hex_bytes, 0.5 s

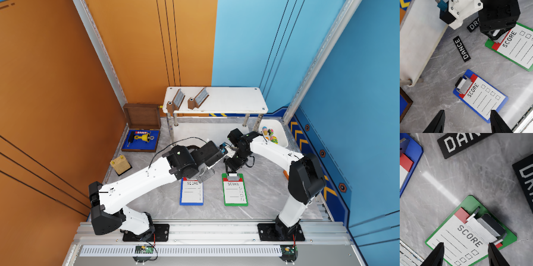R 171 772 416, -24 97 -6, 75 22 63, 49. L 25 606 339, 23 84 50, 53 32 -78, 50. Camera 863, 1 76 65, 100 -1 0

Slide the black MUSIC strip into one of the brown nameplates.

84D7C08257F17D25B979B8A156570F88092368F7B8
